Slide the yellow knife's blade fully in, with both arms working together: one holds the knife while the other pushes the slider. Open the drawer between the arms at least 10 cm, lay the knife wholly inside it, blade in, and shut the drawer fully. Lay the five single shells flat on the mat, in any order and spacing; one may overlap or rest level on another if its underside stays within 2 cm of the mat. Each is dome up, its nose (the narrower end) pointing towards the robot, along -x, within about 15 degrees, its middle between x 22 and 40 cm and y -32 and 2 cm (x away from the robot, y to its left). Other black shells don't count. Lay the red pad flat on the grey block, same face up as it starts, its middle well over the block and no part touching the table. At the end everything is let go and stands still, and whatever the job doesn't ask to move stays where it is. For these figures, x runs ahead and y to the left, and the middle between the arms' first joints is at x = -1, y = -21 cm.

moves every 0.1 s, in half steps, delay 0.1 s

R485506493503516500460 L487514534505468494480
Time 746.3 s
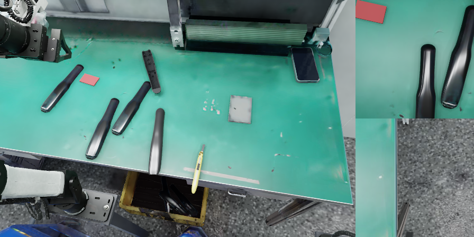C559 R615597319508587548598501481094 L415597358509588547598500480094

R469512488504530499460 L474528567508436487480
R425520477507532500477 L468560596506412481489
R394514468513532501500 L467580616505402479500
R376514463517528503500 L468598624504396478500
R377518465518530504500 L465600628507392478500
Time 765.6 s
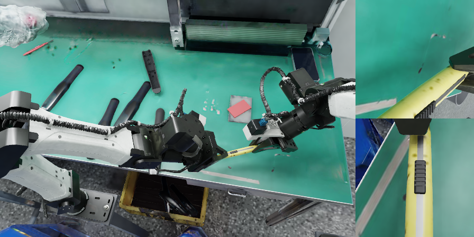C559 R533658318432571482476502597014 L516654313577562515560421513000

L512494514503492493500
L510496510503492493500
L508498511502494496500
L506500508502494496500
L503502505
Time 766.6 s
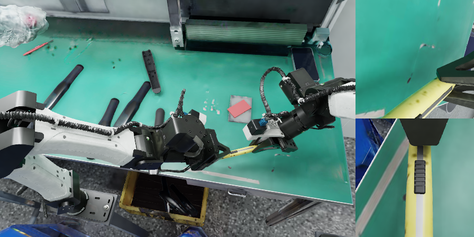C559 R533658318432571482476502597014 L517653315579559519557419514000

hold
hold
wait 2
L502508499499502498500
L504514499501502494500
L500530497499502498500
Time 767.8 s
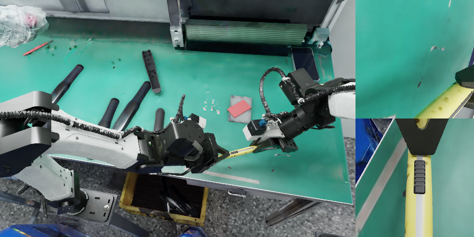C559 R534659318433572482476502597014 L517657315580558519556418514000

R496496501 L495512496
R497496500 L495512496
R497496500 L495512496
R497496500 L495512496
R496496498 L495512496
R497496500 L493510497
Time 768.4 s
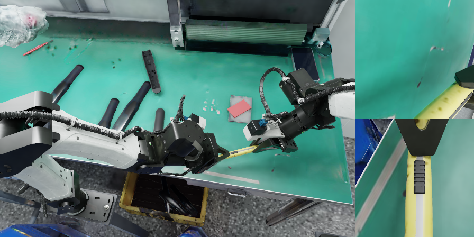C559 R534659318433572482476502597014 L517658315580557519556418514000

R496496501 L493510497
R496496501 L493510497
R496496501 L493510497
R496496501 L493510497
R496496501 L493510497
R496496501 L495510496
R496496501 L495510496
R496496501 L493510497
R497496500 L494508499
R497496500 L494508499
R497496500 L495508496
R497498500 L495508496
R497498500 L496508498
L497506500
L497506500
L496506498
L496506498
L497504500
L497504500
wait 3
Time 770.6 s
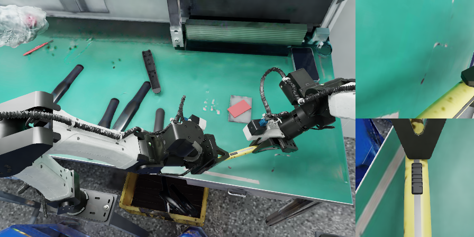C559 R533658317432571482476502597014 L517658314580558517556419514000

hold
L512502506
L523502508
L537502511
L548492512
L558480516
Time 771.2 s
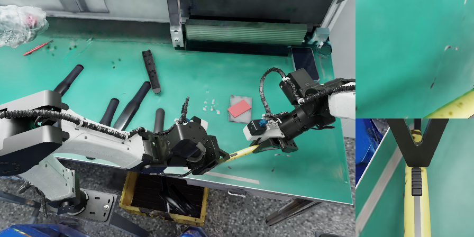C559 R534659318433572482476502597014 L518663314576563517561422515000

L563468516504498492500
L572456518505498487500
R496494501 L577448519506498481500
R493494497 L570442516508498477500
R490494497 L565434515508498473500
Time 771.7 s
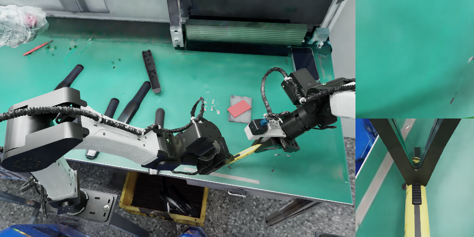C559 R535659318434573483478503598014 L521667315571569515567428517000

R488494496 L562434515509498471500
R488494496 L562434515509498471500
R488494496 L562434515508498470500
R489494498 L561434513508498470500
R489494498 L561434513508498470500
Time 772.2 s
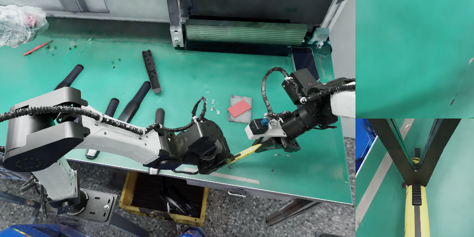C559 R535659318434573483478503597014 L521667315570570515568428517000

R489494498 L561434513508498470500
R490494497 L561434513508498470500
R490494497 L561434513508498470500
R490494497 L562432515508498470500
R490494497 L561434513508498470500
R490494497 L561434513508498470500
R490494497 L561434513508498470500
R490494497 L562432515508498470500
R490494497 L500500500500500500500
R490494497
R490494497
R492494499 L504496502
R493494497 L507496503
R494494499 L507496503
R494494499 L507494503
R502504503502496503490 L511478505504500485500
R507512507506496505490 L513460505508498473500
R518528512505496504490 L516462506510500469500
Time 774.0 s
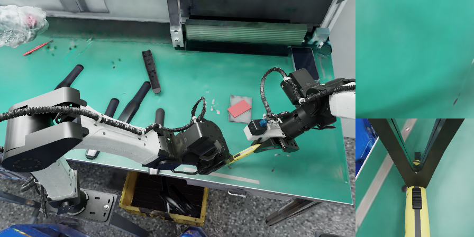C559 R534659318433572483476501597014 L521667315571569516567427516000

R529546514 L521464505510500466500
R538564515502502499490 L522476507509498471500
R548576515501506494490 L523486508509498474500
R550582511500506490490 L533486511508498477500
R553588509500508486490 L535488512508500480500
